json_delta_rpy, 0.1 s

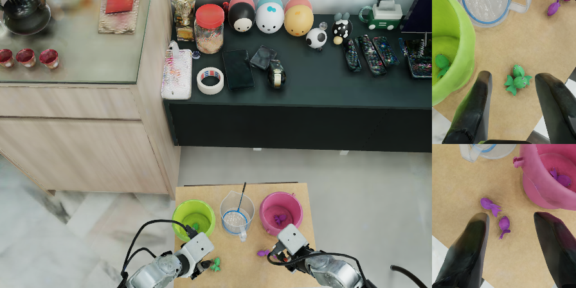R 279 -131 277, 49 40 -78, 61 -79 -2, 35. L 274 70 276, 34 -53 -78, -84 -55 1, 36. Camera 59 32 1295, 46 -1 -89, -5 -100 -2

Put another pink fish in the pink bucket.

{"right": {"position": {"x": -1.6, "y": -0.4, "z": -3.7}, "rotation": {"roll": 0.0, "pitch": 0.0, "yaw": 0.4}, "grip": 0.51}, "left": {"position": {"x": -2.1, "y": 0.1, "z": -3.9}, "rotation": {"roll": -0.1, "pitch": 0.0, "yaw": -0.6}, "grip": 0.51}}
